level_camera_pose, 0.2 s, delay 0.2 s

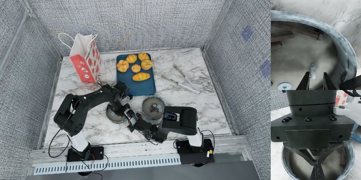R -78 884 330, -72 29 63, 66 3 75, 0. L -108 906 354, 18 98 -13, 72 -22 -66, 22. Camera 935, -2 87 50, 100 2 0
R480721333428529563566503575000 L473726339518598487572478434022

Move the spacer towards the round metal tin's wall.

R482725332429534562566500575000 L472729338516597484572478434021
